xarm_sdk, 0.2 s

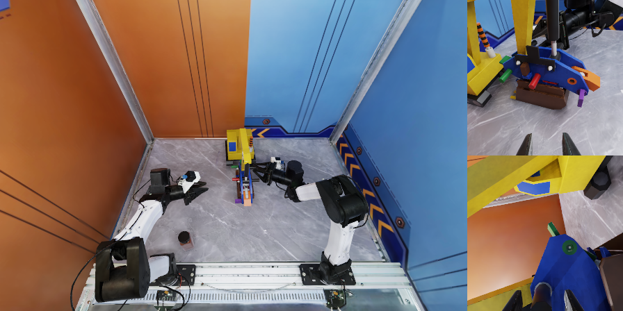R 416 -50 143, 48 87 -9, -18 0 -98, 36. L 290 176 184, 39 -87 -29, -92 -38 -9, 27. Camera -128 55 874, 65 0 -76, 0 -100 0
right.set_servo_cartesian([415.8, -50.3, 142.9, -95.2, 8.9, -29.4])
right.set_gripper_position(319)
left.set_servo_cartesian([289.6, 175.8, 183.9, -163.5, -72.1, -83.4])
left.set_gripper_position(239)

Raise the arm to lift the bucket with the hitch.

right.set_servo_cartesian([416.8, -48.1, 144.1, -94.7, 8.8, -29.4])
right.set_gripper_position(322)
left.set_servo_cartesian([277.1, 176.7, 177.9, -178.5, -73.0, -69.5])
left.set_gripper_position(243)
